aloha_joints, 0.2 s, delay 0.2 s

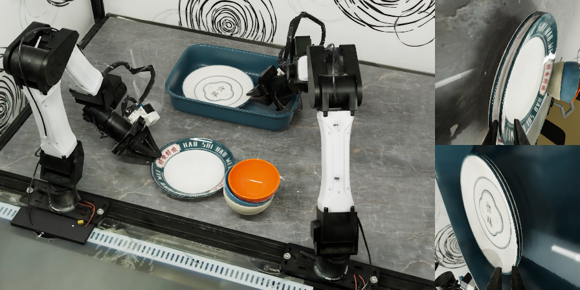R joints 21 128 85 -13 -41 50, 442 -12 61, 17 77 -62, -18 -59 -79, 9. L joints -3 87 24 -24 55 -5, 177 158 39, -1 -82 -58, 0 -58 82, 15. Camera -765 -302 1089, 68 22 -70, 31 -95 0
[-0.044, 1.512, 0.425, -0.419, 0.967, -0.080, 0.17, 0.366, 2.228, 1.491, -0.220, -0.714, 0.872, 0.10]

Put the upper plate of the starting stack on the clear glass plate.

[-0.070, 1.515, 0.403, -0.346, 0.960, -0.128, 0.17, 0.365, 2.174, 1.507, -0.276, -0.693, 0.878, 0.09]
